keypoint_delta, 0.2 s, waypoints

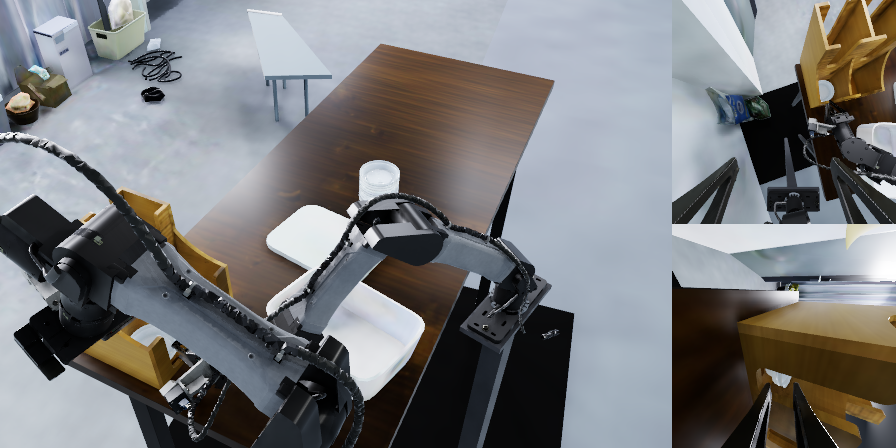R -271 898 704, -83 36 42, -33 -93 14, 24. L -309 611 498, -38 87 32, 63 -1 78, 93. Camera 939, 0 65 76, 100 0 0

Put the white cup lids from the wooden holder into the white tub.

R491508501496495499501503499 L500500500
